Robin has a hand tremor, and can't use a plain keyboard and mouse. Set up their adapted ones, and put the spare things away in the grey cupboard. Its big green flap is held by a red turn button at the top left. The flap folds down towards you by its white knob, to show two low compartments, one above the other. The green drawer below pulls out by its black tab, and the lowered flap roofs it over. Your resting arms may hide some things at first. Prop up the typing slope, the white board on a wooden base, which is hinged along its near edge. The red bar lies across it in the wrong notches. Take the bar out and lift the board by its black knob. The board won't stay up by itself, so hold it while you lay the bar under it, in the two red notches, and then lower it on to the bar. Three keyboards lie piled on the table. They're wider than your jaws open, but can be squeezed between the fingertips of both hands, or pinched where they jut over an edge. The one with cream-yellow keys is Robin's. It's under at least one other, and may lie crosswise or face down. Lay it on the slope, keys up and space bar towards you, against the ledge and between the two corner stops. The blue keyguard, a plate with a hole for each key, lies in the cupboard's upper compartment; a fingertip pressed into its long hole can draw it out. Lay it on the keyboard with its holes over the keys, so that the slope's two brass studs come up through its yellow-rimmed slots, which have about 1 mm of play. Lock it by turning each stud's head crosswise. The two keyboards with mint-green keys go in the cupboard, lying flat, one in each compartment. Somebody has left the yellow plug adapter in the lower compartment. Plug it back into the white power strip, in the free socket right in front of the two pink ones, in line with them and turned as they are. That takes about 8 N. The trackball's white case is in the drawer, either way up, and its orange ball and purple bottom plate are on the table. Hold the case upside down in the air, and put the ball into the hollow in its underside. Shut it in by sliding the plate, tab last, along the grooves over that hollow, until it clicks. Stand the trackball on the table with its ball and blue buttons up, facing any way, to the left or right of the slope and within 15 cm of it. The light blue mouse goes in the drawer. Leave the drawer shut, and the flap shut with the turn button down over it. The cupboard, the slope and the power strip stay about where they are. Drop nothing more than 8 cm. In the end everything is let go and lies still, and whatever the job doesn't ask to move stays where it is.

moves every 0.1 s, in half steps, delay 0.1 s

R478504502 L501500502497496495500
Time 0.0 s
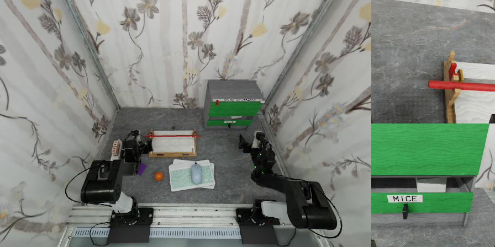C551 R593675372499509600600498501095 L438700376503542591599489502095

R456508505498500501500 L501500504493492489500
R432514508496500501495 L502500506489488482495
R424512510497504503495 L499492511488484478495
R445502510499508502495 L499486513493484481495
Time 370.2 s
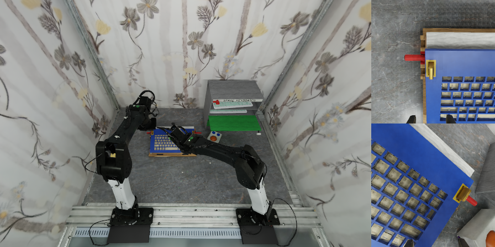C551 R506689374506572569576452543035 L449682384501595532600499501024

R528500536471534541500
R526508537471534541500
R526522535469534539500
R520534536468534537500 L500514506
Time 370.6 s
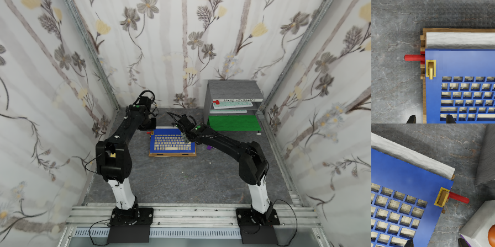C551 R512684381503579561591473530035 L449682384501595532600499501024

R516544537468532537500 L499528513
R513556532467530533500 L498544517
R507560527469526531500 L499556519
R499556521474522527500 L497562519
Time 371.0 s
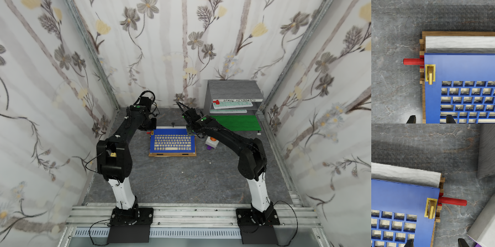C551 R517686388498585553599493515035 L450685385501594533600499501024

R494552516477518523500 L496558524
R490542509481512515500 L497540519
R488544511486506510500 L496534518
R491548513489502505500 L498532515
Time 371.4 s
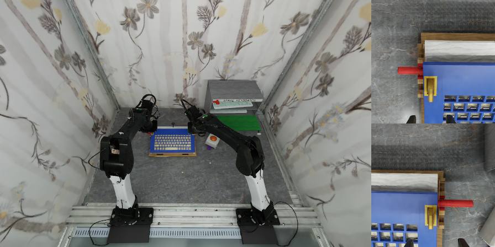C551 R517689390494588547600504505035 L449692388501595532600499502024

R493554514490500503500 L497536513
R494554518492498502500 L496540509
R493550520495498503500 L496536507
R493548520495498503500 L496532507
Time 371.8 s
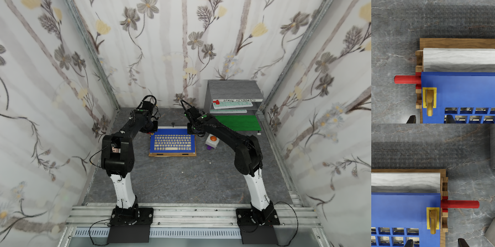C551 R517693390494589546600505505035 L450695389501594533600499502024

R494550518494498502500 L498530507
R496556518492498500500 L498532507
R498554515492498500500 L497530505
R497546513494498500500 L497526503
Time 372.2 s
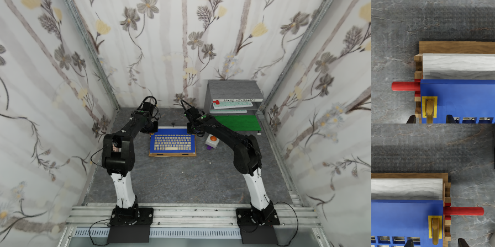C551 R516695392493589546600506504035 L449698391501594533600498502024

R497536511494498502500 L496520501
R496534509 L496516499
R496534509494498500500 L498516499
R498534509494496500500 L497516497
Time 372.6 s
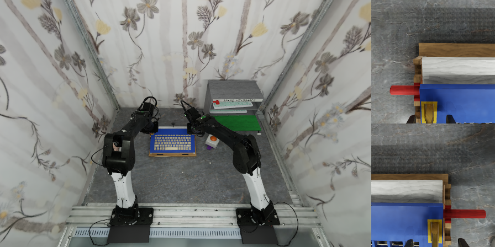C551 R516696393493589546600506504035 L449699391501594533600498502024

R498530507494498500500 L497514497
R497516505 L498510499
R495498505 L498504501
R495490503
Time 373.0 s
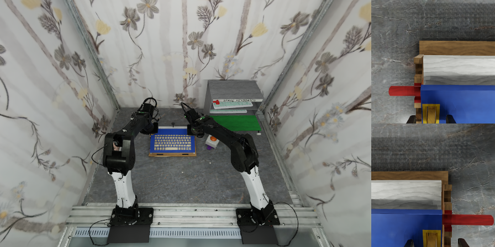C551 R516701393493590543600506504035 L449701391501595532600499502024

R498492501
hold
hold
hold
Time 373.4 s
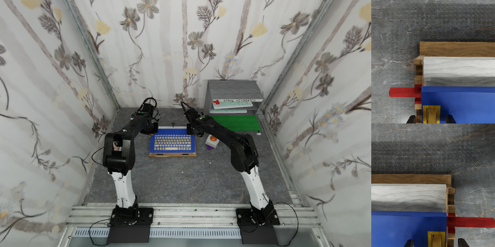C551 R516700394492590543600506505035 L449701391501595533600499501024

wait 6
R502500499500500500495 L500498500500500500495
R502500499500500500495 L500498500500500500495
R502500499500500500494 L500500500500500500494
R502500499500500500494 L500498500500500500494
R501500498500500500494 L502498499500500500494
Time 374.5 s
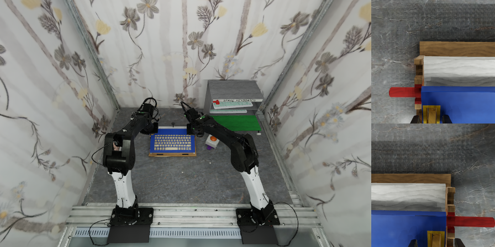C551 R516700394492590543600506505028 L449701391501595533600499501018

R501500498500500500494 L502500499500500500494
R500500500500500500494 L500500500500500500495
R498496501502500499494 L500500500500500500495
R499494502502500501494 L500500500500500500495
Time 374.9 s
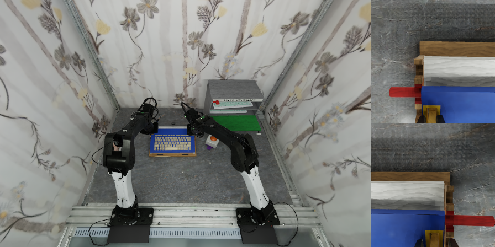C551 R516701393493590543600506505019 L449701391501595533600499501008

R499494502502500501494 L499500498501500502495
R501494502502500501494 L500500500501500502495
R499494502502500501495 L500500500501500502495
R499494502502500501495 L500498500501500502507
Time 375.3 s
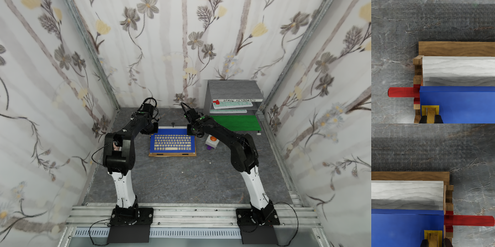C551 R516701393493590542600505505012 L449701391501595532600498501006

R499492502502500501495
R497492503502500501495
R499492502502500501507
R499492502505460480500 L498500499500456485500
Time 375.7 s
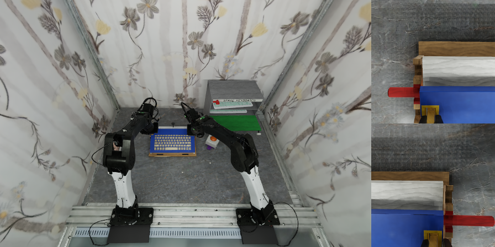C551 R516701393493590542600505505011 L449701391501595532600498501006

R499492502510418460500 L498498499502412468500
R499494502513384441500 L498498499500376454500
R499494502515366432500 L498500499500356446500
R501496504516358426507 L498500499501348442500
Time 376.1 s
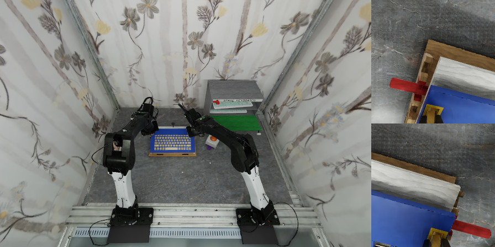C551 R516701393493590543591489539009 L449701391501594533592486537006

R503496503515354424500 L499500498501344440500
R502496501515352424500 L499500498501342440500
R501496502516352421507 L499500498502340437500
R500498500512392443500 L499500498500382454500
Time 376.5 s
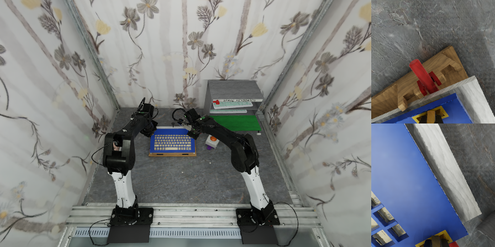C551 R515701393493590544537462585007 L450701391500594533539469587006

R501498502507432465500 L499500498501424471500
R502498501505466480500 L499498498500460484500
R502498501503482489500 L499500498499478490500
R501498502502492493520 L499500498500486494522
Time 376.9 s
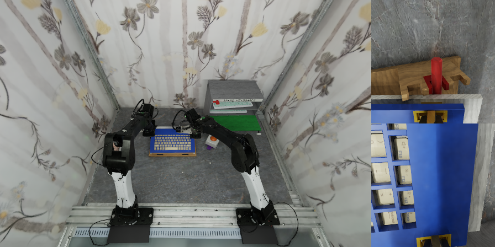C551 R515701393493590544499456590007 L450701391500594534500466594007

R502498501501494496520 L499500498501492496522
R502498501499498498513 L499498498499496498514
L501494502
L501492502
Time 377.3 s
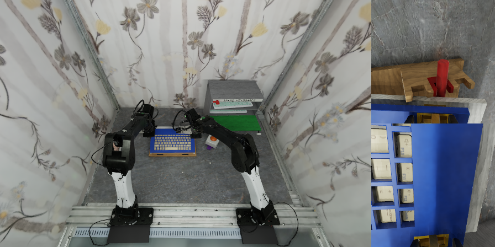C551 R515701393493589545494455589027 L450701391500594533494467594028

L501492502
L501492502
L501492502
L501492504
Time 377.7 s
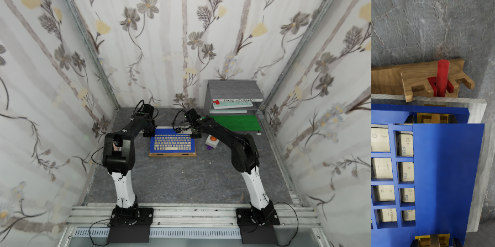C551 R515701393493589545493455589027 L450701391500594533494467594028

L501492504
L501494504
L501496502
R499504498
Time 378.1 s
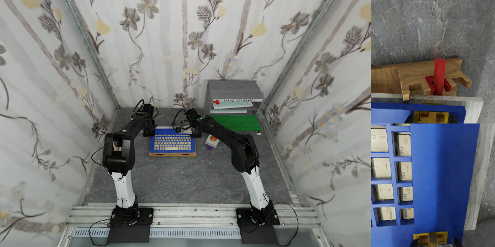C551 R515700393493589545494455589027 L450701391500594534494466594028

hold
hold
hold
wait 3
R499486490 L500478492
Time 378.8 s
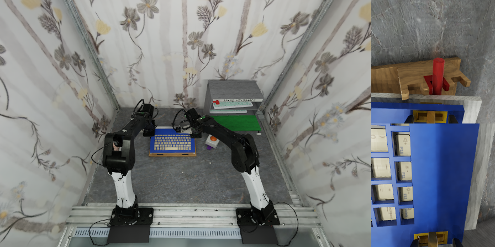C551 R515700393493589545495455589027 L450701391500594534495466594028

R501468479 L502456485
R501450471 L503436479
R504434468 L504424474
R500430461506502507500 L503446479502542514500
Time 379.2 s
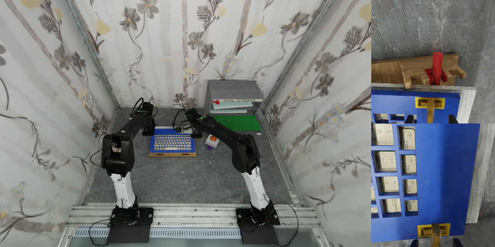C551 R517698392494590544495456590027 L450695390500594534495466594028

R498438455507506513500 L504474482498586532500
R506444443509514518500 L503500487494622547500
R512448437510520524500 L504508493494640555500
R524448440514524529506 L503506497498640554500
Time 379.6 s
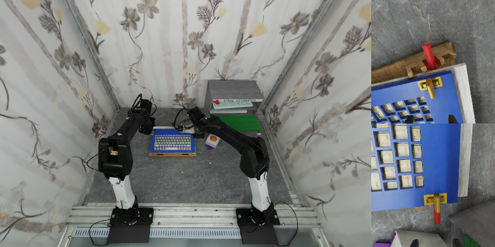C551 R519688384491588546502454589027 L450689387500594534534468588028

R533444446517526533506 L504506501497636552500
R529450459518524530500 L504506501497614544500
R537456469519526532500 L504506501499612542500
R547464475519526532500 L505506503499612542500
